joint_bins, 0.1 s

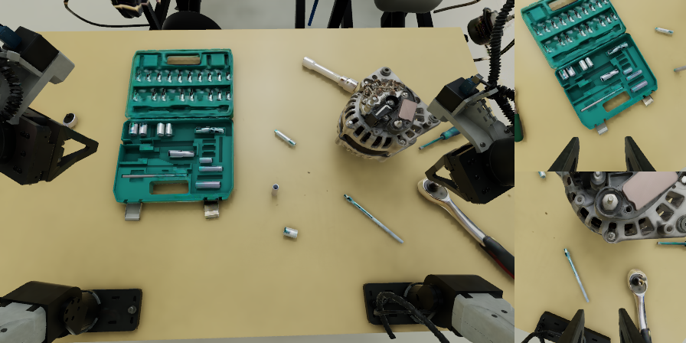R joints -1 62 62 -75 -7 -27, 203 -293 176, 26 12 -96, 44 -90 1, 32. L joints -9 63 71 -70 13 16, 234 235 230, 41 -30 -86, -49 -87 7, 42. Camera 67 -3 554, 34 -2 -94, -2 -100 1

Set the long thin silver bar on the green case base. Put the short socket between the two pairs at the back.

134 125 118 132 128 126 83 120 126 122 134 129 127 111
